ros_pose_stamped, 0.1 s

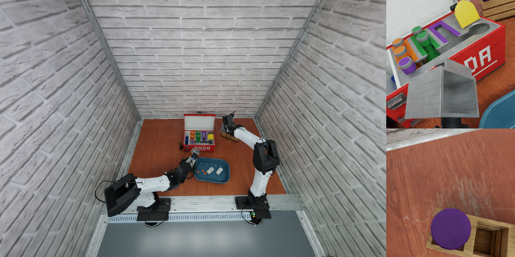R 504 -224 136, 67 -22 -71, -31 -95 0, 52. L 253 58 139, 86 -40 -32, -49 -83 -28, 14. Camera -124 69 906, 63 -1 -77, -2 -100 0
right_pose: {position: {x: 0.5039, y: -0.2238, z: 0.1364}, orientation: {x: 0.913, y: -0.143, z: 0.378, w: 0.062}}
right_gripper: {position: 0.0523}
left_pose: {position: {x: 0.2528, y: 0.0582, z: 0.1388}, orientation: {x: 0.758, y: -0.293, z: 0.582, w: 0.038}}
left_gripper: {position: 0.0139}

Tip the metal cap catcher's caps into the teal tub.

right_gripper: {position: 0.0528}
left_pose: {position: {x: 0.2653, y: 0.0873, z: 0.1095}, orientation: {x: 0.836, y: -0.139, z: 0.511, w: 0.146}}
left_gripper: {position: 0.0000}
